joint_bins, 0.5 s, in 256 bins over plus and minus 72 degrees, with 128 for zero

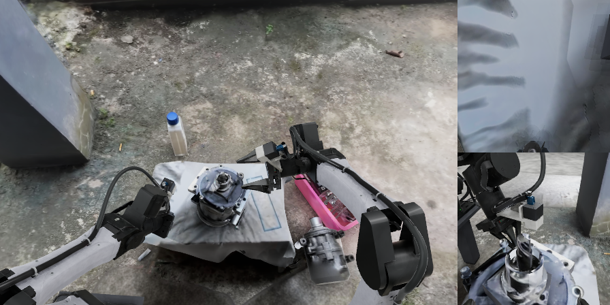R joints 16 113 78 -27 -78 -61, 350 -40 413, -17 97 -18, 99 17 0, 67. L joints -28 80 34 -16 -4 -7, 270 179 266, 45 -16 -88, -34 -94 0, 9. Camera 37 -3 1085, 49 1 -87, 6 -100 2

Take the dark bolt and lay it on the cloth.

128 128 128 128 128 128 188 128 129 128 128 128 128 60
